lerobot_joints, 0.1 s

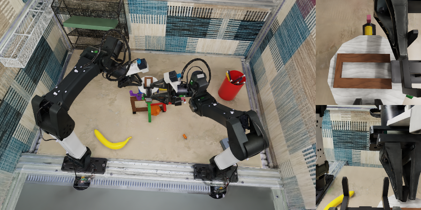R joints 27 87 47 44 -69 1, 261 2 277, -9 100 2, 100 9 2, 51. L joints -23 95 95 -65 37 54, 312 67 260, 8 -69 -72, -100 -10 -2, 12. Camera -184 -28 946, 49 1 -87, 6 -100 2
{"right_j1.pos": 26.6, "right_j2.pos": 87.3, "right_j3.pos": 46.7, "right_j4.pos": 44.3, "right_j5.pos": -68.7, "right_j6.pos": 1.4, "right_grip.pos": 57, "left_j1.pos": -22.9, "left_j2.pos": 94.5, "left_j3.pos": 95.2, "left_j4.pos": -64.6, "left_j5.pos": 37.2, "left_j6.pos": 53.8, "left_grip.pos": 13}

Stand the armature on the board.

{"right_j1.pos": 25.9, "right_j2.pos": 89.1, "right_j3.pos": 48.8, "right_j4.pos": 44.0, "right_j5.pos": -69.1, "right_j6.pos": 1.5, "right_grip.pos": 12, "left_j1.pos": -23.0, "left_j2.pos": 94.6, "left_j3.pos": 95.2, "left_j4.pos": -64.4, "left_j5.pos": 37.3, "left_j6.pos": 53.6, "left_grip.pos": 0}
